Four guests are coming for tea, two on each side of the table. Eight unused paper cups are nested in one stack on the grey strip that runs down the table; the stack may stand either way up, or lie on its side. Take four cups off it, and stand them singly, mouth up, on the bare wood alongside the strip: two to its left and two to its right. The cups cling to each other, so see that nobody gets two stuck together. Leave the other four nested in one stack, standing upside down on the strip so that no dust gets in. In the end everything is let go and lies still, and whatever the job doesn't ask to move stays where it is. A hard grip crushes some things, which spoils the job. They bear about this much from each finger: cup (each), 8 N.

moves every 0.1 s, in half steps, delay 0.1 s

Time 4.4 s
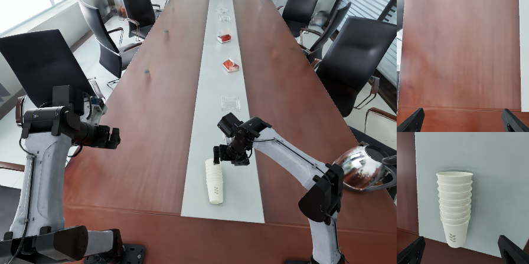C549 R531671355481597512598518505089 L424630354502587550600502492095

R491512496
R491514496
R491514496
R493512495
R495506497
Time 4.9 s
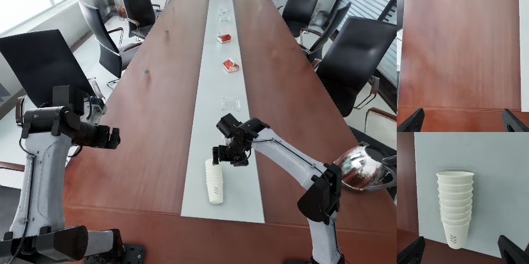C549 R530673355482598511598518505089 L424630354502587550600502492095

hold
hold
hold
R489522505498500500500
R477548509496500501500
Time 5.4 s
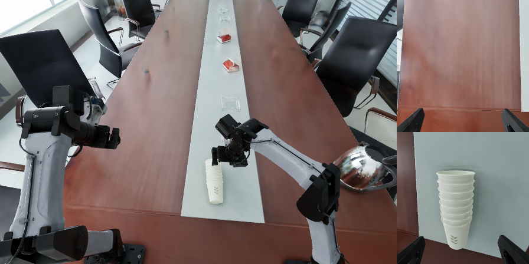C549 R530673355482598511598518505089 L424630354502587550600502492095

R468570511494502501500
R463582510494502501500
R473554508
R478542511
